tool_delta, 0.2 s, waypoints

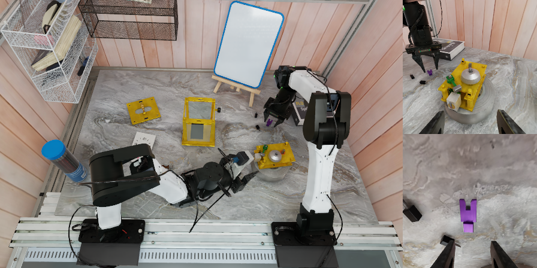R 305 803 577, -11 99 -9, 85 5 -53, 36. L 174 705 332, 86 16 48, 49 0 -87, 56. Camera 839, 2 84 54, 100 -2 0

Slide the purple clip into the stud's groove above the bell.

R505496514502503500499 L500500500500500500501
